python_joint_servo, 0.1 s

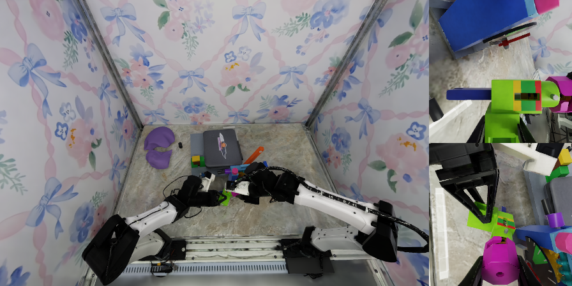R joints 54 75 59 -40 -4 -32, 189 -22 181, 27 51 -82, 96 -12 24, 37. L joints -37 67 21 11 34 -45, 189 47 116, 21 -86 -47, -29 -52 81, 30. Camera -116 85 900, 62 -1 -78, -1 -100 0
right.servo_j([0.947, 1.305, 1.037, -0.691, -0.069, -0.558])
right.gripper.move(0.037)
left.servo_j([-0.644, 1.168, 0.365, 0.194, 0.589, -0.778])
left.gripper.move(0.030)

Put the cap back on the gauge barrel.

right.servo_j([0.949, 1.303, 1.037, -0.680, -0.064, -0.557])
right.gripper.move(0.024)
left.servo_j([-0.640, 1.172, 0.366, 0.189, 0.592, -0.772])
left.gripper.move(0.016)
